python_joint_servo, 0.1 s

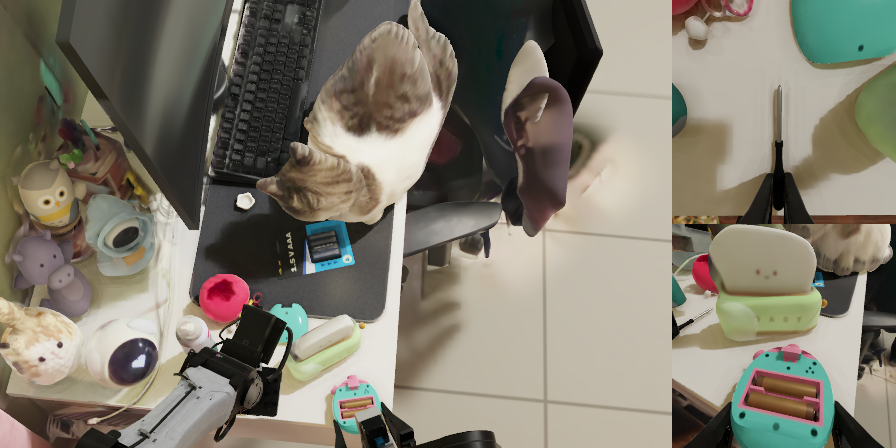R joints 92 110 6 50 69 52, 152 -39 13, 93 23 -30, 24 -97 0, 69. L joints -31 81 35 -32 -4 -18, 211 117 14, 20 -4 -98, -22 -97 -1, 10. Camera -115 27 1219, 43 -5 -90, -11 -99 0
right.servo_j([1.600, 1.926, 0.105, 0.866, 1.199, 0.915])
right.gripper.move(0.069)
left.servo_j([-0.541, 1.420, 0.604, -0.563, -0.070, -0.316])
left.gripper.move(0.010)

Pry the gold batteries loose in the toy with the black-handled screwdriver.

right.gripper.move(0.063)
left.servo_j([-0.541, 1.420, 0.604, -0.562, -0.067, -0.316])
left.gripper.move(0.009)
